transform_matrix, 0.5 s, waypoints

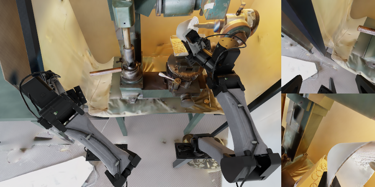R 344 -138 408, 88 48 -6, 44 -75 49, 6. L 138 334 322, 61 33 -72, 47 -88 0, 92. Camera -155 38 823, 53 1 -85, -1 -100 -2
right matrix: -0.187 0.443 0.877 0.344 0.461 -0.748 0.477 -0.138 0.867 0.493 -0.064 0.408; gripper: 0.006
left matrix: 0.631 0.475 0.614 0.138 0.337 -0.880 0.334 0.334 0.699 -0.004 -0.715 0.322; gripper: 0.092

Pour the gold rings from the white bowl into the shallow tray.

right matrix: -0.225 0.403 0.887 0.345 0.294 -0.840 0.456 -0.136 0.929 0.364 0.071 0.413; gripper: 0.005
left matrix: 0.631 0.475 0.613 0.138 0.337 -0.880 0.336 0.334 0.699 -0.005 -0.715 0.322
